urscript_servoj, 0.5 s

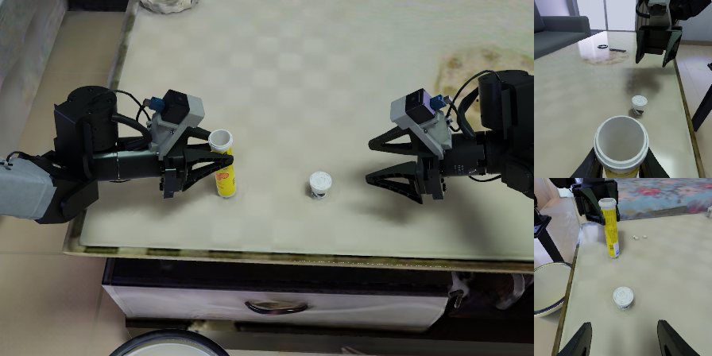R joints 23 99 55 8 -52 -29, 336 -142 99, 15 92 -36, 99 -17 -2, 59. L joints -34 107 53 39 40 11, 345 73 103, 26 -94 -20, -96 -26 -1, 31. Camera -120 0 718, 57 1 -82, 2 -100 0
servoj([0.4048, 1.7244, 0.9588, 0.1442, -0.9039, -0.4988]) # right
rq_move(92) # right
servoj([-0.5849, 1.8680, 0.9222, 0.6801, 0.7023, 0.1841]) # left
rq_move(171) # left

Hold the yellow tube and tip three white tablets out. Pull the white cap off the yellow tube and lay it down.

rq_move(90) # right
servoj([-0.5844, 1.8780, 0.9150, 0.6861, 0.7154, 0.1678]) # left
rq_move(255) # left
